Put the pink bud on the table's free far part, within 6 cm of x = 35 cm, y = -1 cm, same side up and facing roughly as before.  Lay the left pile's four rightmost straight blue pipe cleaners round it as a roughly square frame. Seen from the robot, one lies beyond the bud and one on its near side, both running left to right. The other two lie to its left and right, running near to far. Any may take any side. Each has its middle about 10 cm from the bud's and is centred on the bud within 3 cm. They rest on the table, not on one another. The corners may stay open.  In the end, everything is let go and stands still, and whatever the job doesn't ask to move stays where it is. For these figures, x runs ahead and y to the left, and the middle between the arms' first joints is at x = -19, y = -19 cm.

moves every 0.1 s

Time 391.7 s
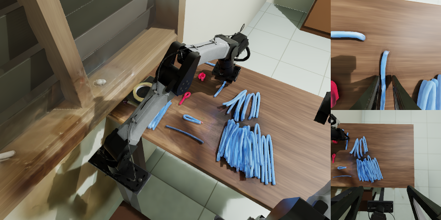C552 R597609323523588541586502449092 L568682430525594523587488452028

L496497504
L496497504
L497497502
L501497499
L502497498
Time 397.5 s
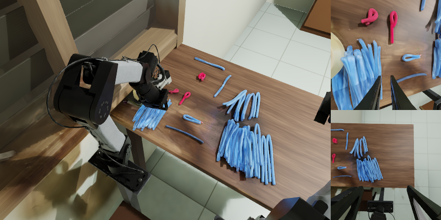C552 R597609323523588541586502449092 L501673386545588511582463457021

L502501500
hold
hold
hold
hold
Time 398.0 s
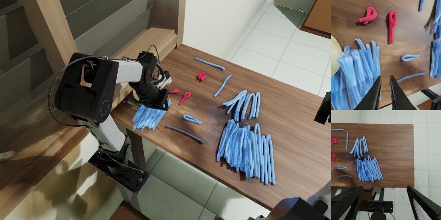C552 R597609323523588541586502449092 L501673386547588510582461458021

hold
L501506504501498500500
L502510507501496500500
L502514504499495501500
L500512501497495502500
L499511499497496502500
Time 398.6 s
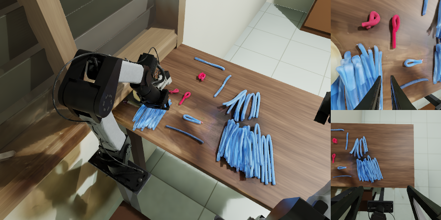C552 R597609323523588541586502449092 L502676389548587513582461459021

L499511499498497502500
L499512498499498502500
L498510498499498502500
L498509497499498502500
L498509498499498502500
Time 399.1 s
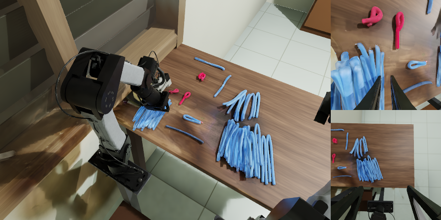C552 R597609323523588541586502449092 L502679389548586514582460460020

L499507498498499502500
L499506497498499503500
L499504497499499502500
L498502498
L498502498
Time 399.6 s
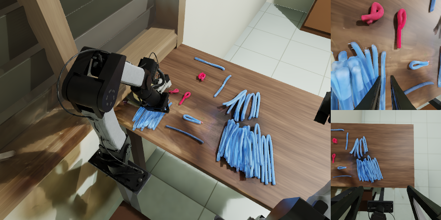C552 R597609323523588541586502449092 L502680389548587513583460460020

L499502498
L499502499
hold
hold
hold
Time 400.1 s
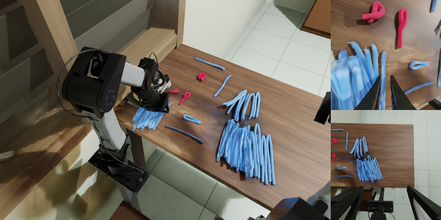C552 R597609323523588541586502449092 L502680389548587513583460461020

hold
hold
hold
hold
L500500499502500506500
L501499498504500511500
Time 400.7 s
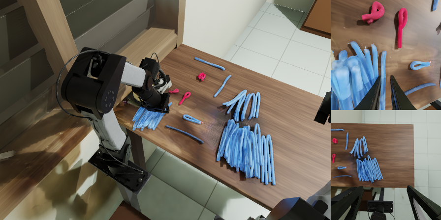C552 R597609323523588541586502449092 L502681389544588515584465460020

L500500499507499515500
L499500500508498518500
L497501501509497519500
L496502502509497519500
L495502503507496516500
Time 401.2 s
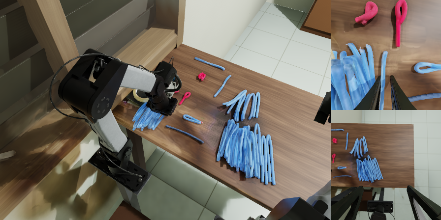C552 R597609323523588541586502449092 L504682388524594526588490455020

L495503503505496512500
L495502503503496508500
L495503503501497505500
L496502503500497503480
L496502503499498502480
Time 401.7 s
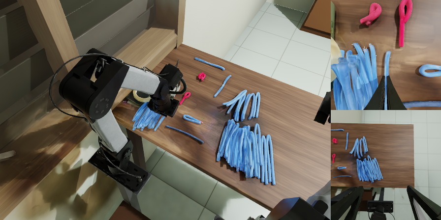C552 R597609323523588541586502449092 L503683388516594531590499456005

L498502501
L499502501
L499502500
L499502500
L499495501
L499488501
L501473505
L504459511
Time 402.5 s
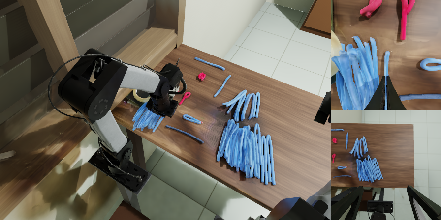C552 R597609323523588541586502449092 L501681385512596525590501456005

L512445528503501497497
L519436543506502495497
L519448551506502495497
L517467550503502496497
L515480546500503498497
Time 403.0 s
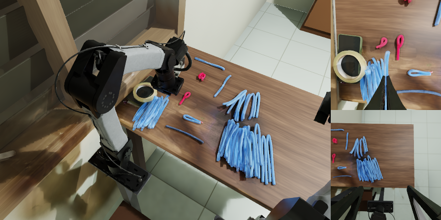C552 R597609323523588541586502449092 L506666400512595528590502456005

L512484533500503497497
L513485535501503496497
L514487540501503496497
L517489548501503496497
L512490535501503496497
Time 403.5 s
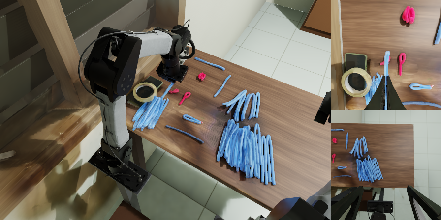C552 R597609323523588541586502449092 L510664412512595528589502455005

L512489535501503496497
L514488540501503496497
L516489549501503496497
L511491536500502496497
L511491536500502496497
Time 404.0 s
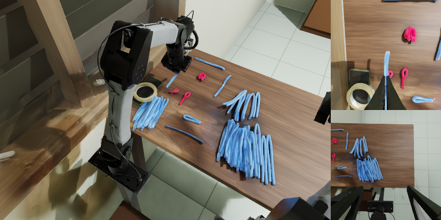C552 R597609323523588541586502449092 L514665426512595527589502453005

L513490540501503496497
L515490549502503496497
L509492536501502496497
L509495536501502496497
L511496540500503496497
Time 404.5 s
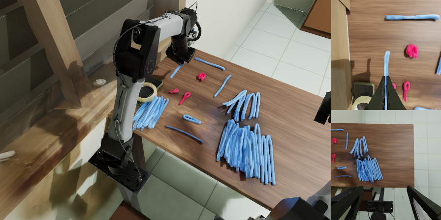C552 R597609323523588541586502449092 L519664440513595527588502452005

L513499547501503496497
L508500534500502496497
L507506530501502496497
L508509531501503496497
L507511530501503496497
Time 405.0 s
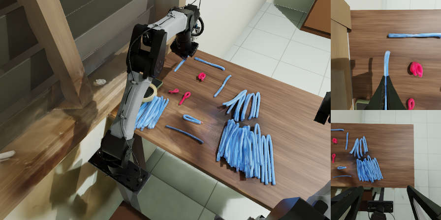C552 R597609323523588541586502449092 L523669453514595528587502451005

L503517522499503497497
L501516517500502497497
L501511514500502496497
L501508512501502496497
L500506512502501495497
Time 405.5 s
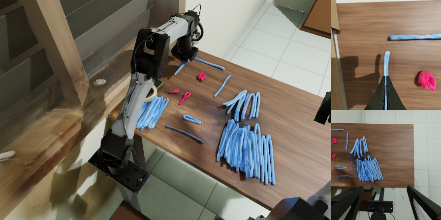C552 R597609323523588541586502449092 L524677456514595527586502449005

L499504510501501496497
L497509504499501497497
L496511503498501497497
L496512502498501497497
L496510503498501497497
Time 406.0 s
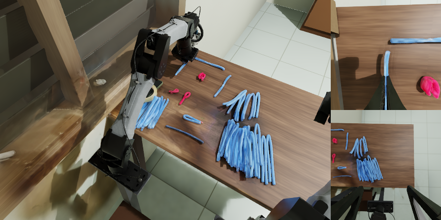C552 R597609323523588541586502449092 L525679457515595528586502449005

L496510503498501497497
L496509504499501497497
L496510503498501497497
L496507502498501498524
L497504503498501497524
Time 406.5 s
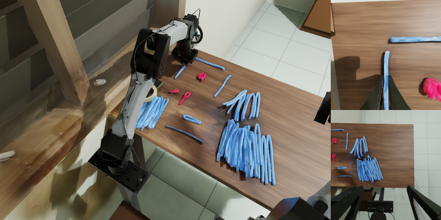C552 R597609323523588541586502449092 L525681457515595528586502449019

L496504503498501497516
L497504503498501497500
L496504503498501497500
L497504503
L499502502
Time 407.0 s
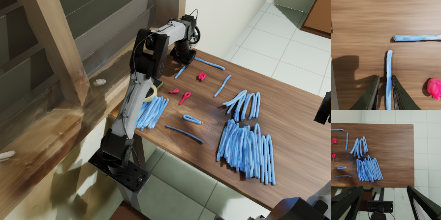C552 R597609323523588541586502449092 L523682458517595526586499449027

L502499502
L503496502
L502496502
L502496502
L501496502
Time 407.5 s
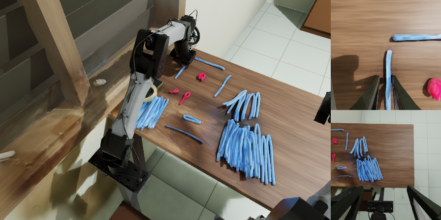C552 R597609323523588541586502449092 L524683458518595526586498448027

L501496502
L500498501
hold
hold
L500490500
L500481500
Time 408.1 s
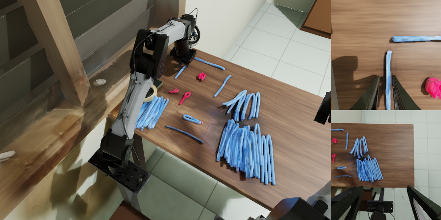C552 R597609323523588541586502449092 L524681458518595526586498448027

L501467501
L501459502
L498452493501499499493
L495452483500499497493
L490463468498498496500
